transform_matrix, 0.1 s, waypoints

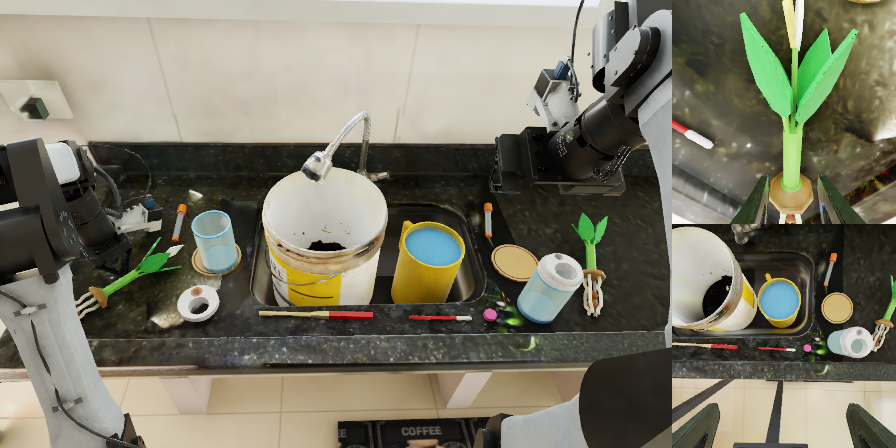R 276 -274 369, 47 2 -88, -1 -100 -2, 92. L 391 377 72, 2 -5 -100, -72 -69 2, 36. Camera -120 6 702, 70 -6 -71, -4 -100 4
right matrix: 0.882 -0.006 0.472 0.276 -0.016 -1.000 0.016 -0.274 0.472 -0.022 -0.881 0.369; gripper: 0.092
left matrix: 0.691 -0.723 0.019 0.391 -0.722 -0.691 -0.046 0.377 0.046 0.018 -0.999 0.072; gripper: 0.036

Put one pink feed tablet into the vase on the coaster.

right matrix: 0.881 -0.007 0.473 0.276 -0.016 -1.000 0.016 -0.274 0.472 -0.022 -0.881 0.369
left matrix: 0.689 -0.724 0.036 0.404 -0.723 -0.690 -0.038 0.369 0.052 0.000 -0.999 0.099
